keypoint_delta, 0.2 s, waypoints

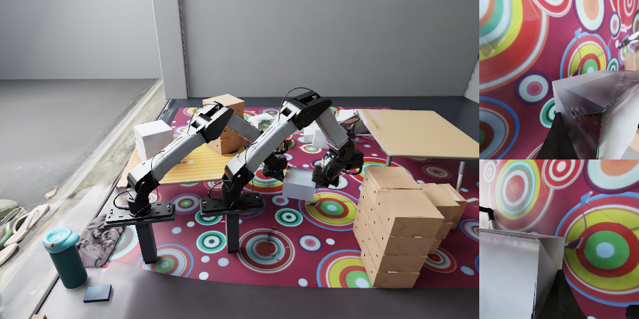R 317 701 1001, -23 87 44, 93 33 -15, 0. L 184 702 1048, 52 85 4, 81 -48 -34, 0. Camera 822, 0 50 87, 100 0 0

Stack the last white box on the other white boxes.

R466456513477492496476494500 L482438491514488495516491495
